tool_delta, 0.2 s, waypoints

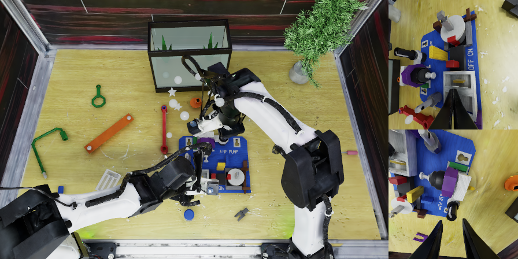R 101 756 344, -1 100 0, -26 0 97, 36. L 13 810 212, 53 76 38, -4 46 -89, 0. Camera 857, 1 91 42, 100 -1 0

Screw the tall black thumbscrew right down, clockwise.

R500501501500499502501 L481522504491494502500
